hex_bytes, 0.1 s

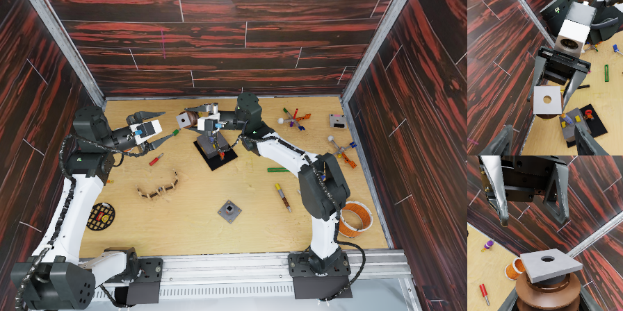R -126 617 483, -100 -3 1, 3 -71 70, 49. L -181 583 434, 82 19 54, 34 60 -73, 62. Camera 936, 1 86 50, 100 -1 0

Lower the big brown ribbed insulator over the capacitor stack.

8128138007FC80C7EBEE180C810822800800800551
